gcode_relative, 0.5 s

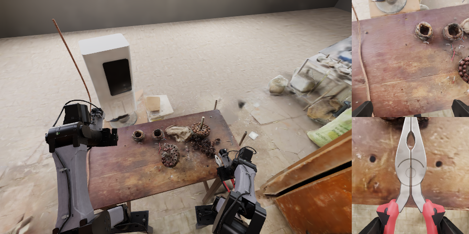R 182 -294 52, 30 8 -95, 19 -98 -2, 65. L 271 261 328, 49 0 -87, 1 -100 0, 92. Camera -84 -15 873, 64 -4 -77, -8 -100 -1

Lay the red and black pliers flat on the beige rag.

T1 G91 G1 X0.9 Y-0.8 Z0.8 A-0.2 B-0.5 C-0.1 S23.6
